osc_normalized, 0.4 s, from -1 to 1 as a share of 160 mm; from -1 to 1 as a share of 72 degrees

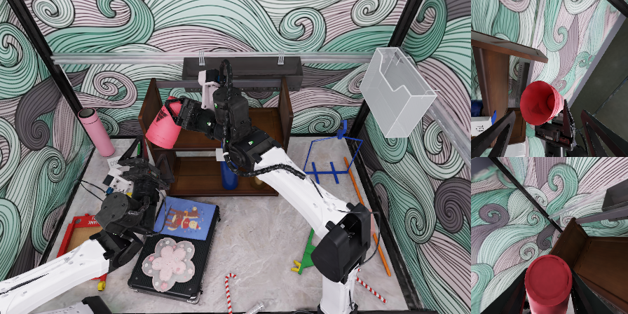R 410 88 449, 62 78 -7, 54 -49 -68, 58. L 323 152 386, 97 -1 24, -23 28 93, 96. Camera -127 -54 880, 65 0 -76, -1 -100 -1

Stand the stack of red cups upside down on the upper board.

[0.199, -0.152, -0.087, -0.311, -0.227, -0.138, 0.64, 0.254, 0.453, -0.407, 0.238, 0.148, 0.049, -0.94]
